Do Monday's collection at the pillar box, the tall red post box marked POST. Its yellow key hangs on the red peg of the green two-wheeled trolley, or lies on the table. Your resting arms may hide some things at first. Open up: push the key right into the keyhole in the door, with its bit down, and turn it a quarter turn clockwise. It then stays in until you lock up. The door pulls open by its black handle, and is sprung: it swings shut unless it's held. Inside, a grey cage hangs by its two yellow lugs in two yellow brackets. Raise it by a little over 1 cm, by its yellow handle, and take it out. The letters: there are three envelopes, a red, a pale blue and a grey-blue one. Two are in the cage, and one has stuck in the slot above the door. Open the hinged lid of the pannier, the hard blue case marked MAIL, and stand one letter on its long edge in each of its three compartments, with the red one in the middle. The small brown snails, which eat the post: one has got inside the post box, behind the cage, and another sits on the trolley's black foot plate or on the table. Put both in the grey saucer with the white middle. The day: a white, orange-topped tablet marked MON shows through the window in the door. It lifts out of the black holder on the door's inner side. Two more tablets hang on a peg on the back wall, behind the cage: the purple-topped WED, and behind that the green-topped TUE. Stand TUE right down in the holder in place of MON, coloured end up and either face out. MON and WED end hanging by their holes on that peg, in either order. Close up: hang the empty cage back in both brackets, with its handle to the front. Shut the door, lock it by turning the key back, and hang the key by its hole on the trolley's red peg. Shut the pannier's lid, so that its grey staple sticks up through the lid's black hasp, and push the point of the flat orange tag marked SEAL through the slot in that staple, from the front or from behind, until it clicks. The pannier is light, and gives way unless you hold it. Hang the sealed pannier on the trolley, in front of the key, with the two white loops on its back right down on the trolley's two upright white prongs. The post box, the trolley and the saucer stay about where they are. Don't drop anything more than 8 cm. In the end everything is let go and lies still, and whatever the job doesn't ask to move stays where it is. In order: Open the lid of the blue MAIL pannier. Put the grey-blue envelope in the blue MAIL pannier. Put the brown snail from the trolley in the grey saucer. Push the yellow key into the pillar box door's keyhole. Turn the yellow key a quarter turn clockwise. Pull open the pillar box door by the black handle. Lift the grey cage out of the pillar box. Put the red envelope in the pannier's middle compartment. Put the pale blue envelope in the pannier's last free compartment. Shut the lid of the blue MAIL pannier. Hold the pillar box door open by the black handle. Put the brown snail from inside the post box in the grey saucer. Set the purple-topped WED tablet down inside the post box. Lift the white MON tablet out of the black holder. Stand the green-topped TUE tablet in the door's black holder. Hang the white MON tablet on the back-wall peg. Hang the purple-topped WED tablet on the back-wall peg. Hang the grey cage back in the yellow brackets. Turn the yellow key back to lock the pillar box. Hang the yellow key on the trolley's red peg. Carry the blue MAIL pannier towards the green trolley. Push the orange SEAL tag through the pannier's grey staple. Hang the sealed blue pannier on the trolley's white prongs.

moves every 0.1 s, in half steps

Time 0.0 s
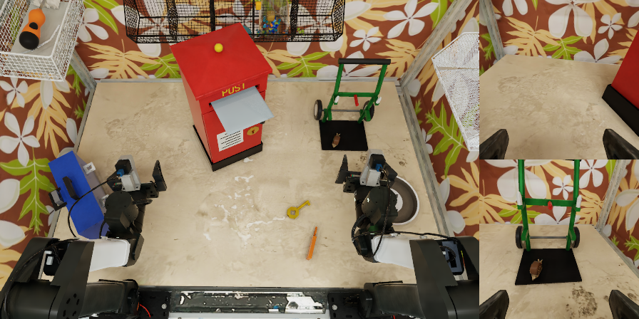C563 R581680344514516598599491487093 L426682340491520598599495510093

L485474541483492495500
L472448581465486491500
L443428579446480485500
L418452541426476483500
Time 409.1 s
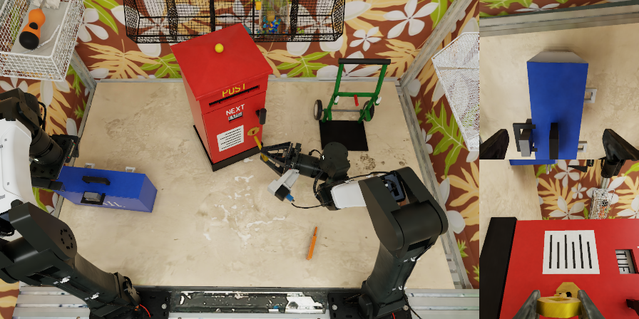C563 R510676345405503530498400502035 L386668325491600500509501600092

R504478499505498504500
R504478499505498504500
R504480499505498504500
R506482500505498504500
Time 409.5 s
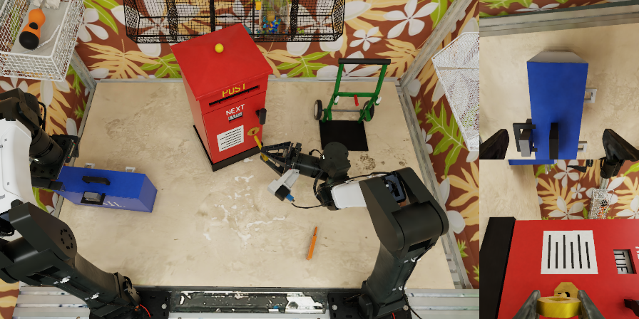C563 R510675345405503530498400501035 L386668325491600500509501600092

R506482500505498504500
R504484499505498504500
R504484499505498504500
R506484500505498504500
R506484500
R504484499
R506484500
R506484500
R506484500
R506484500
R504484499
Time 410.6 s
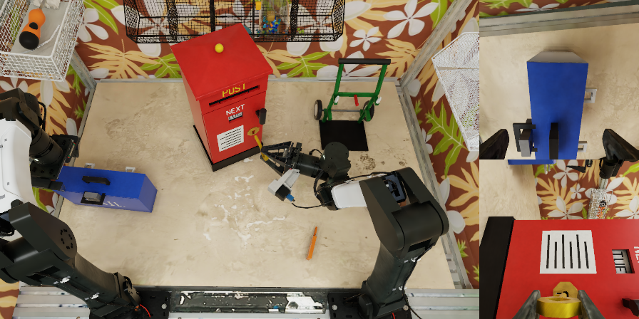C563 R511675345405502530498400501035 L386668325491600500509501600092

R504486499
R503488499
R501490498
R503492499
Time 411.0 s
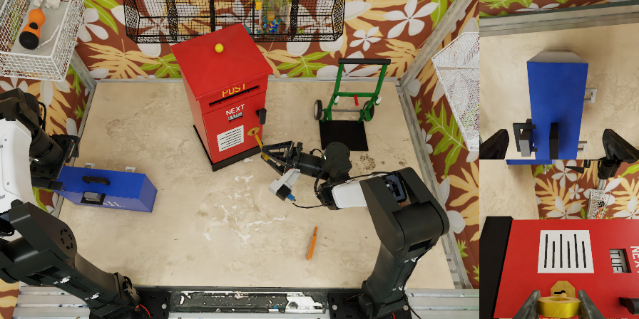C563 R511674345405501530499400500035 L386668325491600500509501600092

R502492501
R500492500
R510492482
R520494464
R543488482482516505500
R561480511465530510500
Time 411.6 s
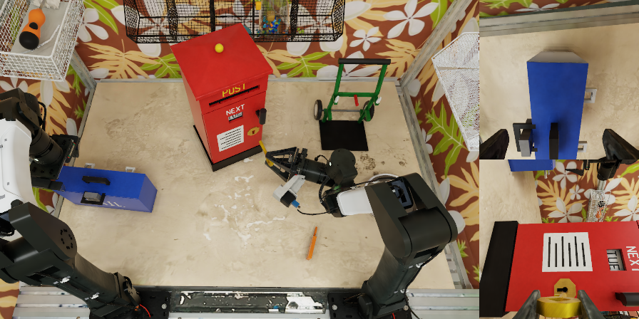C563 R515674340405502532499400504035 L386668325491600500509501600092

R573476542453544516500
R577486556441552519500
R577502562432554522500
R577510562429556526500
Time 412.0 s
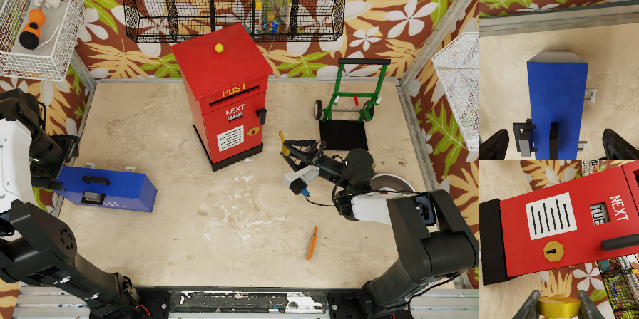C563 R526669347415504553512404525035 L386668325491600500509501600092

R579514561428558528500
R582516560428558529500
R583518556429558532500
R585518555432560535500
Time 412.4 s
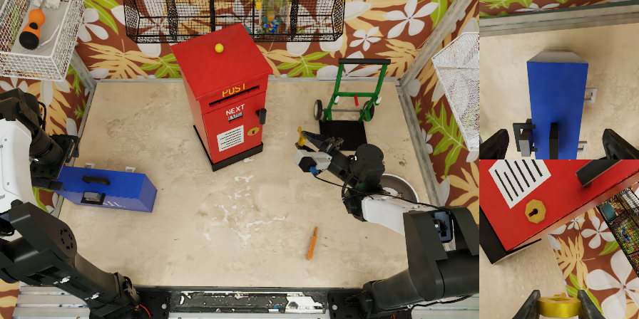C563 R538670354431513571534419548035 L386668325491600500509501600092

R586514553436562536500
R587508551440562537500
R590504548442564538500
R591506544444564539500
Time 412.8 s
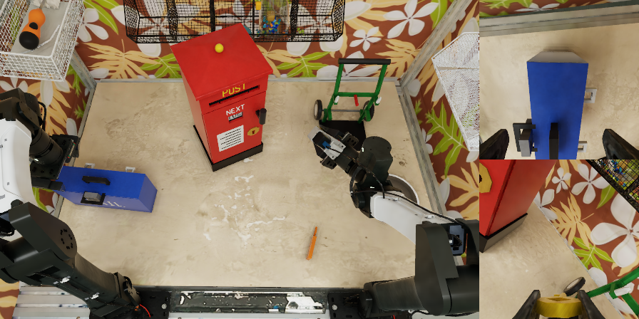C563 R550671360451526583561442554035 L386668325491600500509501600092

R592510535444566537500
R591512529446566537500
R592512521446566537500
R591512517448568538500
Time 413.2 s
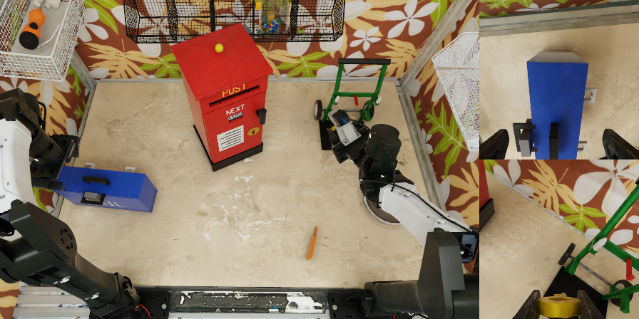C563 R563672364472541587584467543035 L386668325491600500509501600092

R589512511451570537500
R587514505451570537500
R584516501453570535500
R584520500452572533500
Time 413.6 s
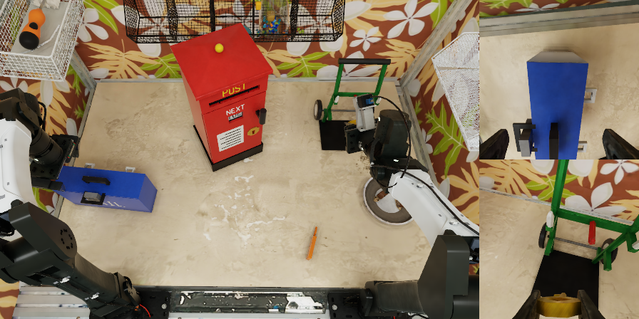C563 R575671366491556582598490517035 L386668325491600500509501600092

R559526519463554524500
R537532535472536514500
R520532550481520507500
R513520563489510503500
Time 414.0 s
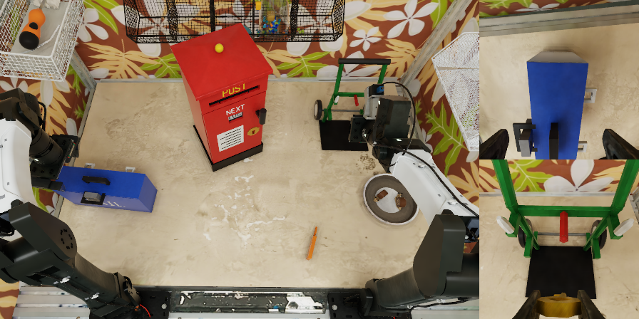C563 R580674371500566575600499500035 L386668325491600500509501600092

R509506549496506501500
R507500530
R508500513
R507500511
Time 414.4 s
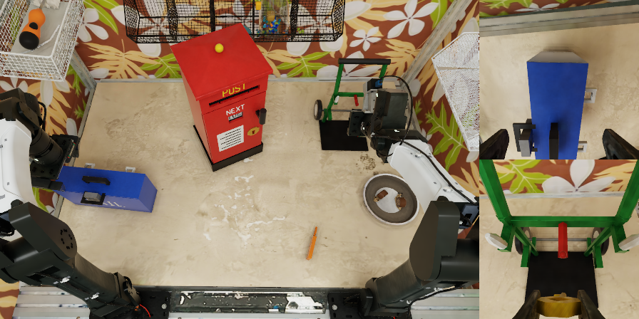C563 R580675375500567574600500500035 L386668325491600500509501600092

R506498513
R506498513
R508498513
R508498513
R508498513
R506498513
R506498513
R508498513
R508498513
R506498513
R506498513
R506498513
R506498513
R506498513
R506498513
R506502508
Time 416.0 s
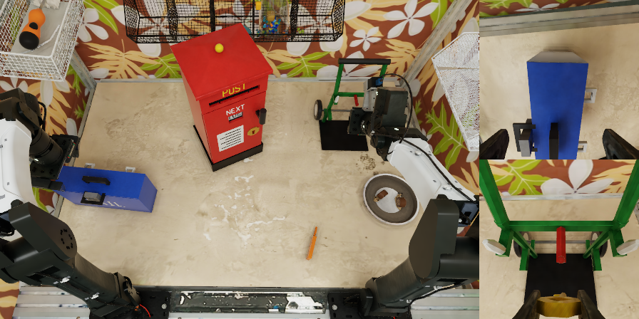C563 R581674376501567574600499499035 L386668325491600500509501600092

R505502504
hold
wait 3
R501500509
R501500515
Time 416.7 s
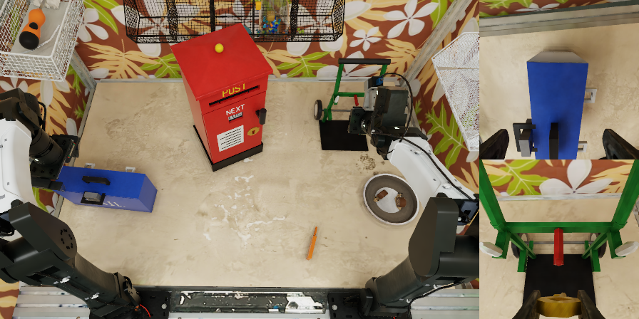C563 R581675377502567574600499498035 L386668325491600500509501600092

R500500513
R500500513
R500500513
R500498513
